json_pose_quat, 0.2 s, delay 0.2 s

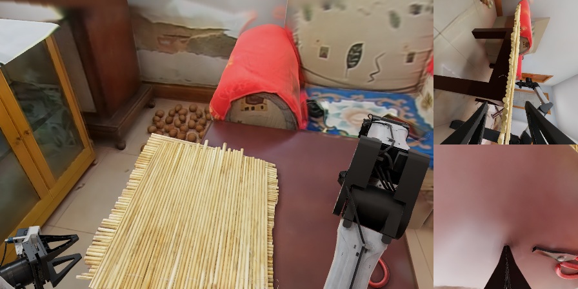R 452 -343 14, -2 1 -100, -94 -35 1, 0. L 215 301 15, 77 -61 -20, 17 -11 98, 61. Camera -97 -87 631, 76 14 -63, 18 -98 0
{"right": {"position": [0.452, -0.343, 0.014], "rotation": [0.002, 0.822, -0.569, -0.008], "gripper": 0.000}, "left": {"position": [0.215, 0.301, 0.015], "rotation": [0.572, 0.694, 0.346, 0.267], "gripper": 0.061}}

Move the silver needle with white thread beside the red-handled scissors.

{"right": {"position": [0.451, -0.349, 0.011], "rotation": [0.002, 0.820, -0.572, -0.007]}, "left": {"gripper": 0.060}}
